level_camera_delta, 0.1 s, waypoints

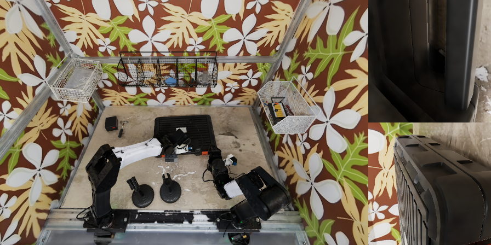R 139 802 419, -7 31 95, 3 95 -31, 84. L -79 806 440, 0 89 45, 3 45 -89, 89. Camera 889, -1 79 62, 100 2 0

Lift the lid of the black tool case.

R506492501508502502501 L496502501501498501501
